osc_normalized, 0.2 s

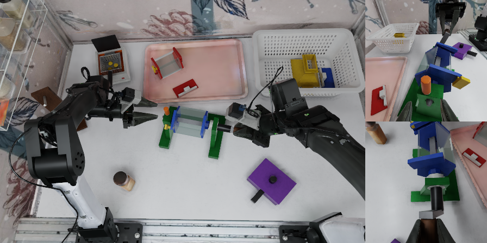R 282 -87 164, 15 68 -72, 98 -22 0, 20. L 353 167 155, 3 -97 -24, -100 -3 -2, 35. Camera -11 7 905, 40 8 -91, 2 -100 -8

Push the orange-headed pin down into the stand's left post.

[0.022, -0.009, 0.007, 0.029, -0.011, 0.017, 0.81, 0.000, -0.001, -0.003, 0.000, 0.000, 0.000, 0.24]
